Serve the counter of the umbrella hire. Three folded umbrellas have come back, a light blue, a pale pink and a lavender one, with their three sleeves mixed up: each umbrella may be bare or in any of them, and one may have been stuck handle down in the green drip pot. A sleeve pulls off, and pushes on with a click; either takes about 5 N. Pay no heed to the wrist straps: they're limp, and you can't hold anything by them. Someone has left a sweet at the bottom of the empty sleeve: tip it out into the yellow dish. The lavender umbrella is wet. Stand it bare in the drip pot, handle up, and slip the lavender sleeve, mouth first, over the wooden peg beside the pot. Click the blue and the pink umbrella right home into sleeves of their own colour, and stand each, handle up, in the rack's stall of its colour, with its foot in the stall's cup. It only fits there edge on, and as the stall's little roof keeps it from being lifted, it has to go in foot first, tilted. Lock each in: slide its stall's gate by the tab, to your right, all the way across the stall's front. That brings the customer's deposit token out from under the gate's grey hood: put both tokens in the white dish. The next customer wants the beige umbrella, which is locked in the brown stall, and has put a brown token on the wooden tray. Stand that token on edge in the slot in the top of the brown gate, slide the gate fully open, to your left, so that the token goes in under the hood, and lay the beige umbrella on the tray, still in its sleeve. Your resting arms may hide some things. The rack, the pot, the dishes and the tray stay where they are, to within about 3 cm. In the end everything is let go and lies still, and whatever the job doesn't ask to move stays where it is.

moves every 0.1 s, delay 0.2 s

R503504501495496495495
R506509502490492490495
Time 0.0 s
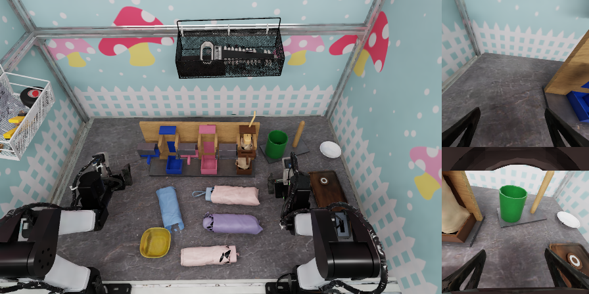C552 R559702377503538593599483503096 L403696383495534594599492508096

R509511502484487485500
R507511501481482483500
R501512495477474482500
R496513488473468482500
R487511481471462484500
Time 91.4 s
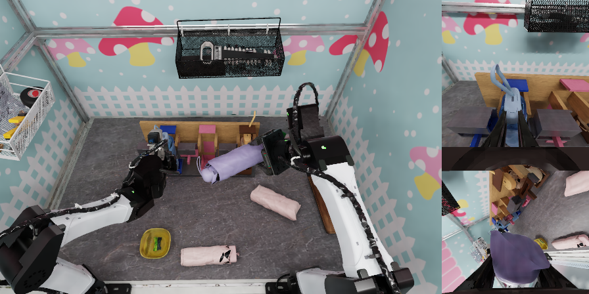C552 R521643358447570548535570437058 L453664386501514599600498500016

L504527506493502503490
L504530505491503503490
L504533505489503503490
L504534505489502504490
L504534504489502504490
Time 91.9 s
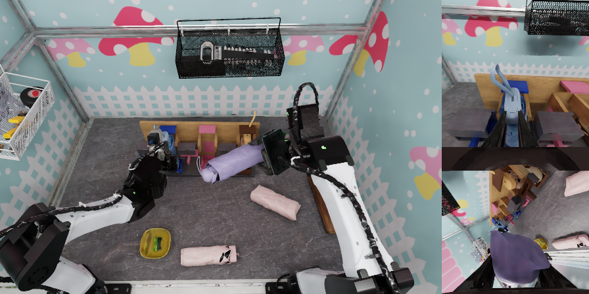C552 R521643358447570548535570437058 L453664387501511599600497500016

L505534504489502504490
L505534504489502504490
L505533504489502504490
L505533504489502504490
L505533504489502504490
L505534504489502505490
L505533504489502504490
L504533502489502505490
L504533502489503505490
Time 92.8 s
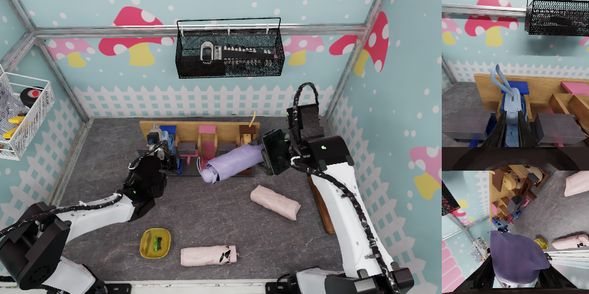C552 R521643358447570548535570437058 L453664388501511599600496500015

L504533502489503505490
L504533502489503505490
L504533502489502505490
L504533501489502505490
L504533501489502505490
L503533500489503505490
L503533500489503505490
L503525499489503505490
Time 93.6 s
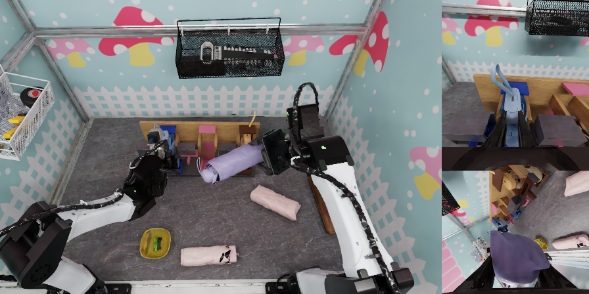C552 R521643358447570548535570437058 L453664388500511599600496500015

L502518497490503505490
L501511495490503505490
L500504493490503505490
L499496493492502505490
L497489492494502504490
L496490493493501503490
L496491494493501502490
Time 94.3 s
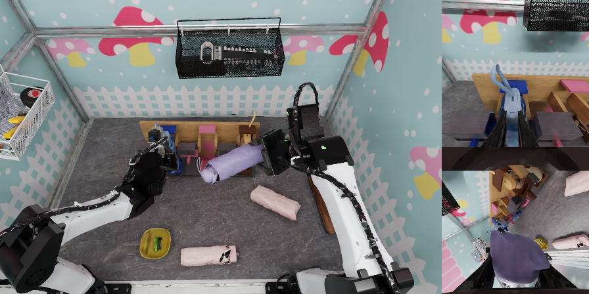C552 R521643358447570548535570437058 L453664387502517598600498498016

L496493496492500500490
L495494497492500500490
L496499497494500500490
L496503497497500500490
L497506497500500500490
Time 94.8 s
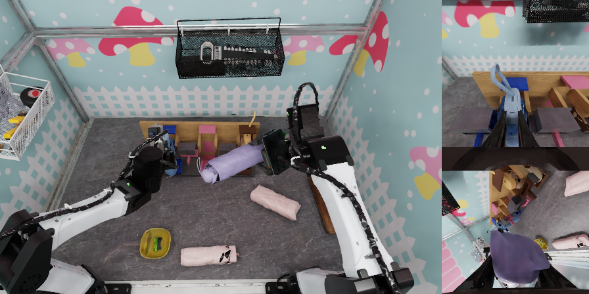C552 R521643358447570548535570437058 L453664387503526596600500497016

L497510498
L497509499503500500490
L498509500504500501490
L498508500505500502490
L498508502505500502490
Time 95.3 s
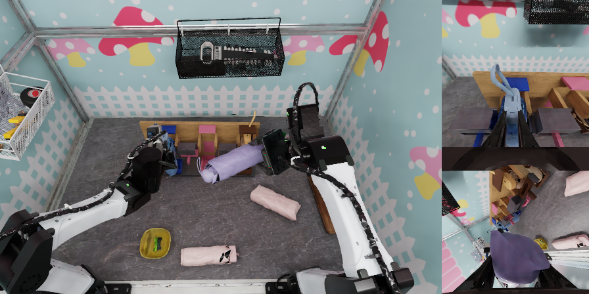C552 R521643358447570548535570437057 L452664387503524597600498497016

L498509502505499503490
L498511502504499503490
L499516502501499503490
L499520501498499503490
L499523501496499504490
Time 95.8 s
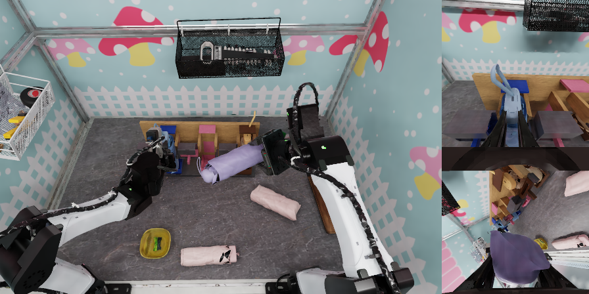C552 R521643358447570548535570437057 L452664388504516599600497497016

L499523500496500504490
L499526500495500505490
L499529499493500505490
L499531500492500505490
L499535500492500505490
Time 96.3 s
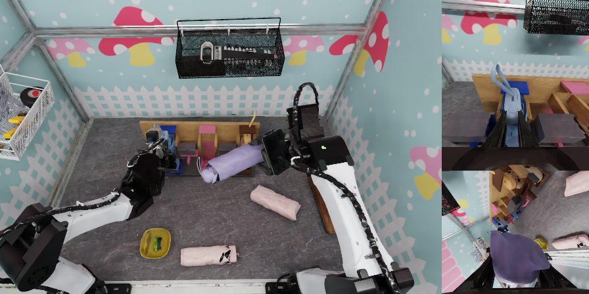C552 R521643358447570548535570437057 L452664388503513599600495498015

L500536500491500506490
L499536499491500506490
L499536499490500506490
L499536499490501506490
L499536499490501506490
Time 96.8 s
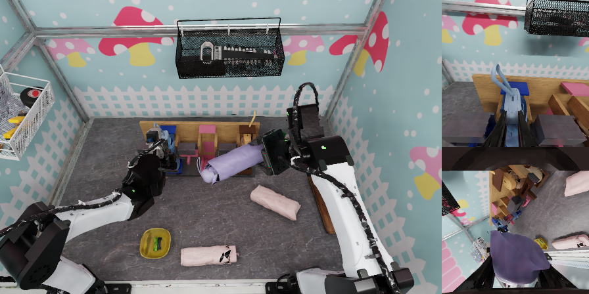C552 R521643358447570548535570437057 L453664388502512599600495498015

L499536499490501506490
L499536499490501506490
L499536499490501506490
L499536499490501506490
L498527498491501506490
L497518497491501507490
L496510496492501507490
L495501495493501507490
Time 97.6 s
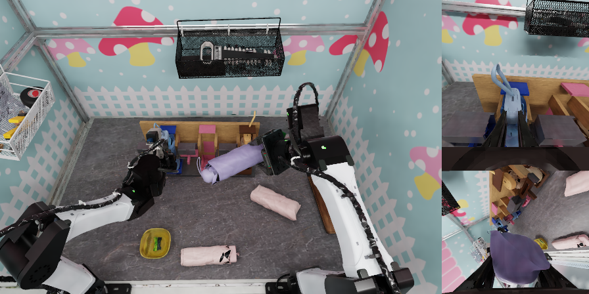C552 R521643358447570548535570437057 L453664388502512599600494498015

L494493495494500506490
L493486494496500505490
L493485496499500504490
L493484497502499503490
L494484500504499502490
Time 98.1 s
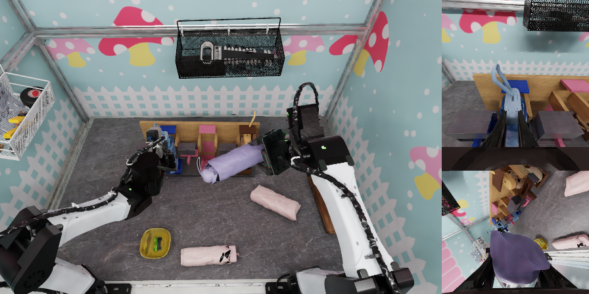C552 R521643358447570548535570437057 L452664387504517598600498497015

L493484500505498502490
L493484501506498501490
L492484501507498501490
L492489502506498500490
L492493502506498500490
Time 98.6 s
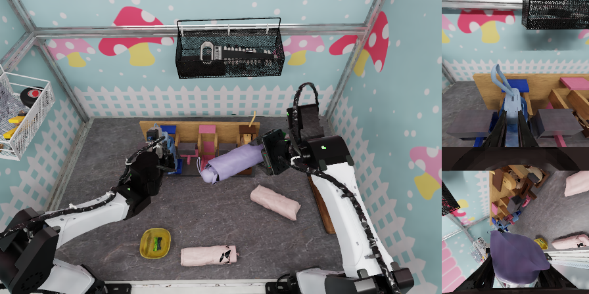C552 R521643358447570548535570437057 L452664387504518598600500496015

L493497502505498500490
L493501503504497500490
L494507503502497501490
L494512503500497501490
L495517502498497502490
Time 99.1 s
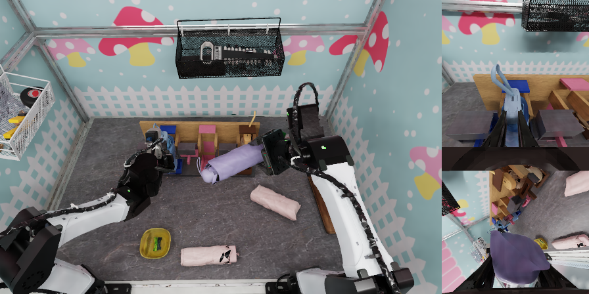C552 R521643358447570548535570437057 L452664387505515599600498495016

L495522501496498502490
L495525501495498503490
L495525500494498503490
L495528500493498504490
L496531500492498504490
